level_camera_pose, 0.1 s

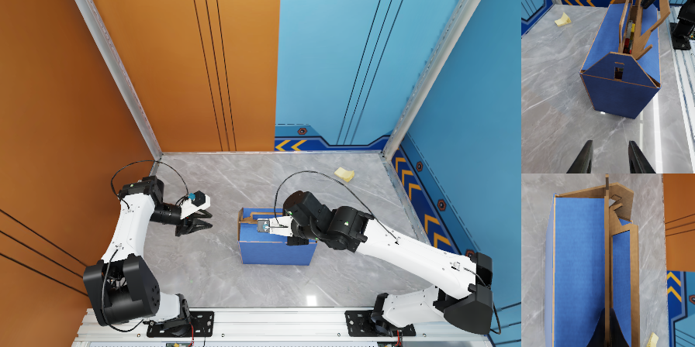R 54 638 354, -45 74 50, 3 -55 84, 2. L -171 662 377, 81 57 13, 15 1 -99, 33. Camera 875, -1 76 65, 100 1 0
R513660338455574550503445584002 L457666344581557513515501401033

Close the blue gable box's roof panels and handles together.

R512660338454575547500447585000 L457666344581558513515501401034
